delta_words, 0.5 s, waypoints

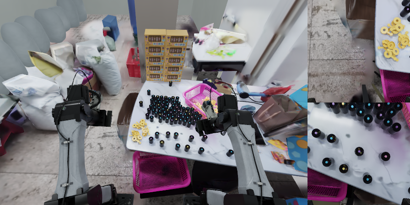R 256 590 376, -11 89 43, 97 1 23, 92. L -246 529 379, 1 87 50, 100 0 -2, 92. Camera 846, 0 74 68, 100 0 0

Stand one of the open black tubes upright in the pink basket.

R left 53 down 38 away 3 tipaway 1 ccw 18 close 1
